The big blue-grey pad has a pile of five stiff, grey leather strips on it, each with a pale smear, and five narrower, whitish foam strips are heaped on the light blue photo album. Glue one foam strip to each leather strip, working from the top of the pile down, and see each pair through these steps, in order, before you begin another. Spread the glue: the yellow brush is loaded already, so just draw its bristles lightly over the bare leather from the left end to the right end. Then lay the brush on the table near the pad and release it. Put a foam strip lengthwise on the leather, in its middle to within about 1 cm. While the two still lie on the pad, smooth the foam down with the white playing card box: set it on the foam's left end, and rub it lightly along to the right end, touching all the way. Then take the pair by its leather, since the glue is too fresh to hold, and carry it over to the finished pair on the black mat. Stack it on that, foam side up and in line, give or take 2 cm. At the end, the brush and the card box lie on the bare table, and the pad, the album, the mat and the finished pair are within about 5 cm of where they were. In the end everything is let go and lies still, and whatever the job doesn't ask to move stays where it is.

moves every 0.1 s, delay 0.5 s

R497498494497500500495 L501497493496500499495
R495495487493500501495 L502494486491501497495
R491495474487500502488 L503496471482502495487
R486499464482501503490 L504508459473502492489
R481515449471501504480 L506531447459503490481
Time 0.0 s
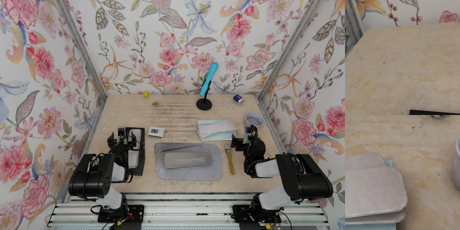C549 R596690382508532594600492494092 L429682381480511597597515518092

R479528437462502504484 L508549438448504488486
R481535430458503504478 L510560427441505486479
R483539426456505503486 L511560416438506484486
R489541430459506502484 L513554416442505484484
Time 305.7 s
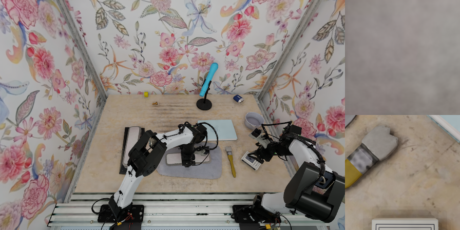C549 R601687356459582540571501570082 L514709354498600499509499400090

L500500499499500500495
L500500499499500500495
L500500499500500500505
hold
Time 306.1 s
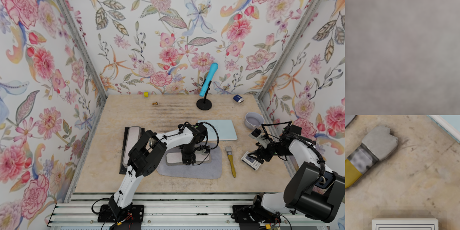C549 R601687356459582540571501570082 L515709355500600501509501400075

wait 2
L500493499
L499486499
L500470499
L501455500
L495439502501498499500
L488429504501495499500
L464437507501482499500
L443448510501470499500
L423466514501458500500
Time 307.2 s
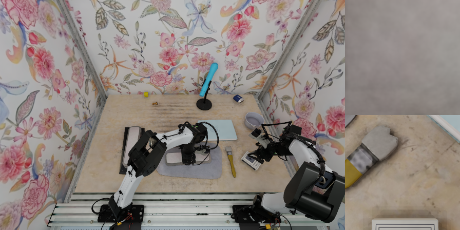C549 R601687356459582540571501570082 L515707355499600499509499400075

L415479515501453501500
L418488516501452501500
L422491519503452500500
L424491522505453500500
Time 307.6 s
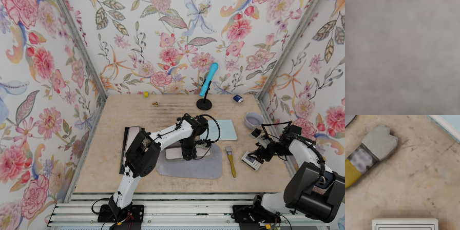C549 R601687356459582540571501570082 L510692357501600500520500402075

L424491522506453500500
L425490522506453500500
L425490522506454500500
L432490520506458501500
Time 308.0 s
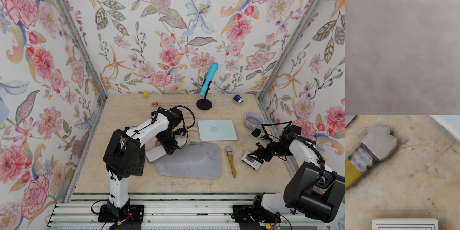C549 R601687356459582540571501570082 L482691360498600496564498424075

L439490517506462501500
L457498512505472501500
L470507510504480502500
L484512507503489502500
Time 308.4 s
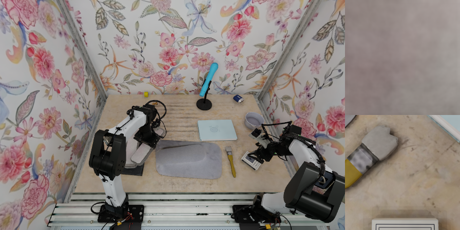C549 R601687356459582540571501570082 L457692365499600496593499464075

L491513505502494502500
L494508505502497502500
L494502505502498502500
L494498506502498502500
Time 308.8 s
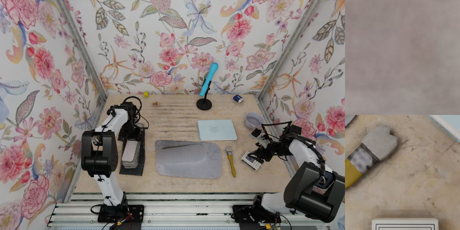C549 R601687356459582540571501570082 L442693369500600498600500498075

L494497504
L494497503
L494496503
L494496503
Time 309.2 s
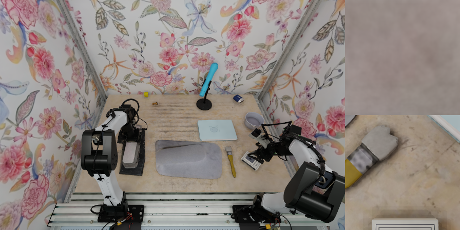C549 R601687356459582540571501570082 L442697369500600498600500501075

L495497503
L497497503
L498497503
L498497502
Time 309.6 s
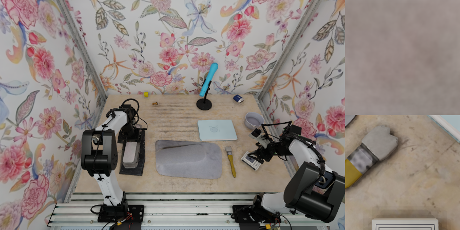C549 R601687356459582540571501570082 L441697369500600499600500502075

L499498501
hold
hold
hold
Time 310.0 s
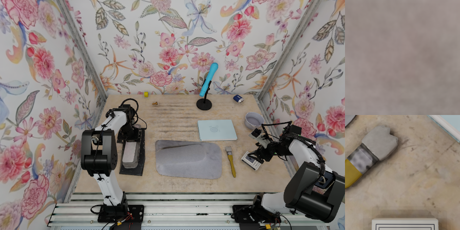C549 R601687356459582540571501570082 L441697370499600500600501503075

hold
hold
hold
hold
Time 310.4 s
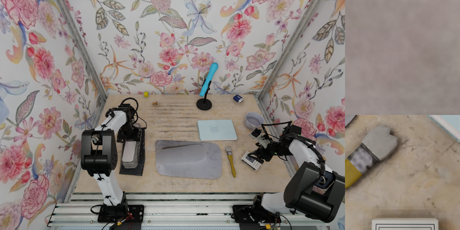C549 R601687356459582540571501570082 L440697370499600500600501503075

L500506500
L500513500
L500513500
L500511499
L500508498
L500506498
L500506497
L500506497
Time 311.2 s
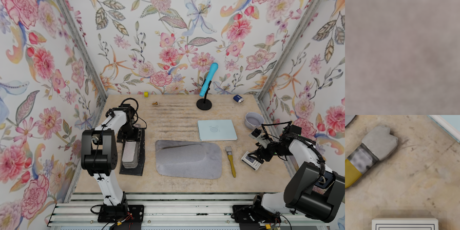C549 R601687356459582540571501570082 L440698370499600500600501503075

L500505497500501499517
L500502499500501499517
L501501500500501499511
hold
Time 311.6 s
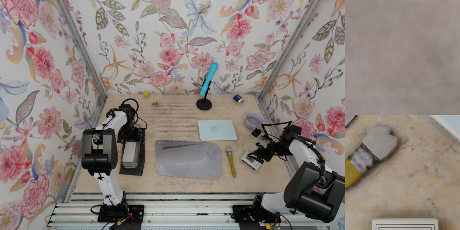C549 R601687356459582540571501570082 L440699370499600500600501503075

hold
hold
hold
hold
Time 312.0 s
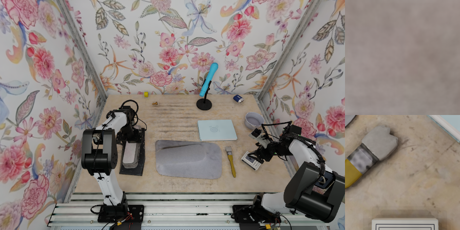C549 R601687356459582540571501570082 L440700369499600499600501503090

L501492500
L501485501
L500464499
L500445497
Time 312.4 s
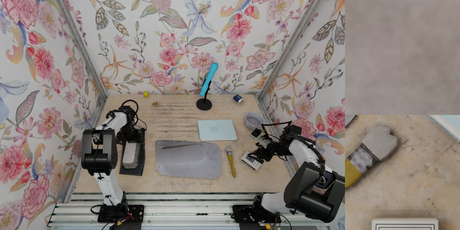C549 R601687356459582540571501570082 L440700369499600499600501502090

L497438479509500500500
L494438460517499501500
L491455440521499501500
L489473437524499501500
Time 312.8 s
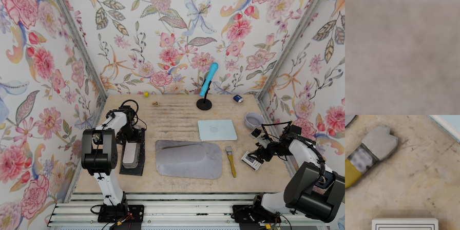C549 R601687356459582540571501570082 L440698370499600499600501502090

L488494443524500501500
L489502452526501501500
L491508465525501500500
L494512474524502500500
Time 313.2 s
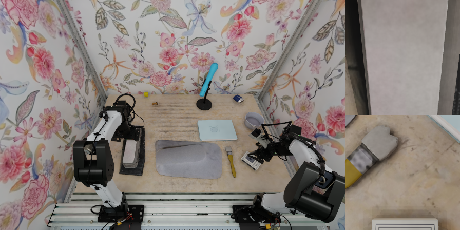C549 R601687356459582540571501570082 L439681360499599513600501502090

L497511486518503500500
L499508493514503500500
L501498503511504500500
L501497506508503500500
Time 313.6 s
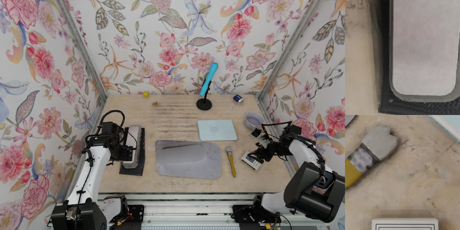C549 R601687356459582540571501570082 L434683339497594534600501505090

L501495508506502500500
L501495507506501500500
L501495506505501500500
L501495506505501500500
